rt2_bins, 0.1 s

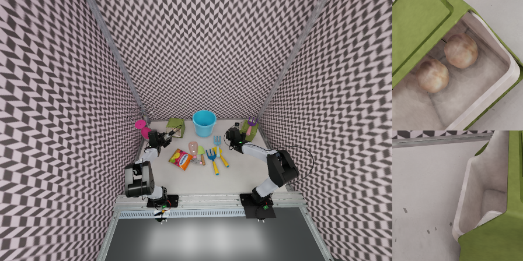R 443 -242 153, 82 -36 -44, -31 -93 17, 93. L 424 298 152, 82 -30 -49, -56 -62 -55, 43. Camera -122 75 875, 64 0 -77, -1 -100 -2

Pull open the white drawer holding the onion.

0 133 130 129 126 134 123 0 131 128 128 140 131 120 139
